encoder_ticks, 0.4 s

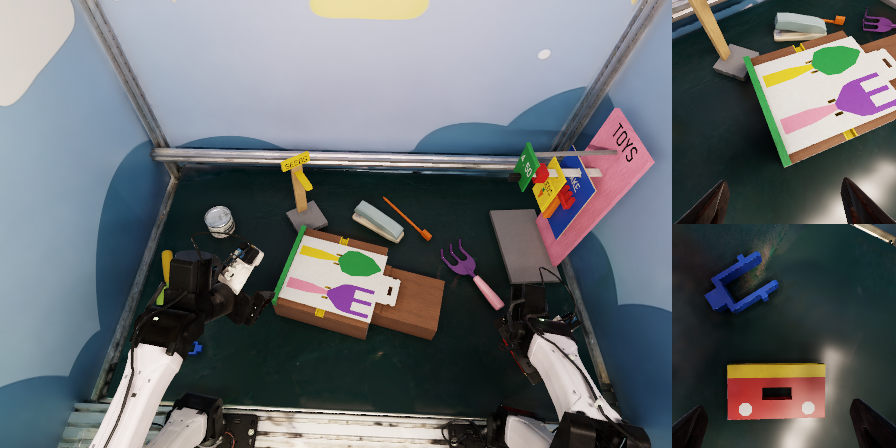R joints -9 66 31 -41 21 54, 193 -393 42, 17 -38 -91, -91 -42 0, 98. L joints -7 50 49 -44 21 19, 249 210 207, 60 -43 -67, -58 -81 0, 81. Camera -100 17 963, 56 4 -83, 4 -100 -1
1948,2796,2405,1579,2285,2661,98,1973,2619,2604,1553,2286,2269,81

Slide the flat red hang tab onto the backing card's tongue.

1957,2819,2378,1633,2287,2671,99,1973,2619,2604,1553,2286,2269,80
